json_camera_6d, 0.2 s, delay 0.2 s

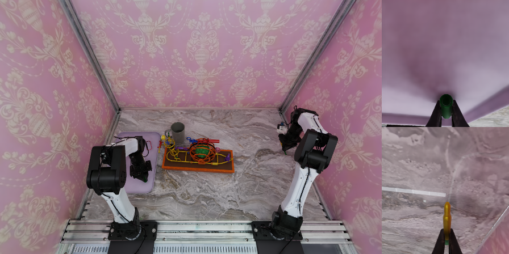R 521 119 964, 0 72 69, 100 -7 7, 6. L -237 267 893, 10 81 58, 95 -24 18, 12. Camera 882, 0 -63 -78
{"right": {"position": [0.521, 0.119, 0.964], "rotation": [-0.096, -0.686, 0.722, 0.995, -0.066, 0.070], "gripper": 0.006}, "left": {"position": [-0.237, 0.267, 0.893], "rotation": [-0.284, -0.533, 0.797, 0.954, -0.245, 0.176], "gripper": 0.012}}

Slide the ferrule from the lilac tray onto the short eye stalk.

{"right": {"position": [0.522, 0.119, 0.964], "rotation": [-0.096, -0.686, 0.721, 0.995, -0.066, 0.070], "gripper": 0.000}, "left": {"position": [-0.240, 0.247, 0.867], "rotation": [-0.286, -0.534, 0.796, 0.955, -0.232, 0.187], "gripper": 0.000}}
